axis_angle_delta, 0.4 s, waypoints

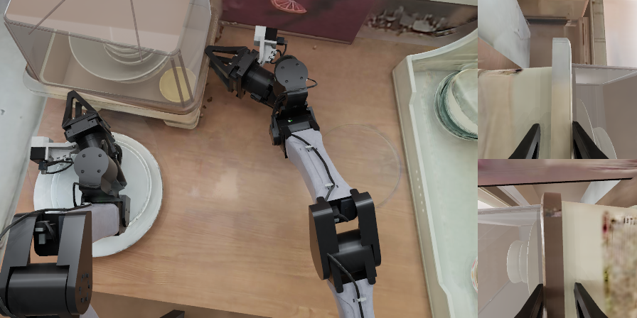R 599 138 118, 42 91 -1, -3 0 -100, 33. L 465 383 118, 83 55 -2, 1 3 100, 33. Camera 193 26 896, 25 4 -97, 14 -99 0

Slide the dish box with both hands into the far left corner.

right position: -1.7 -2.1 3.1; rotation: -0.98 -0.18 -0.10 1.8; gripper: 4.7
left position: -1.7 -1.0 2.3; rotation: -0.66 0.27 -0.70 3.0; gripper: 4.8
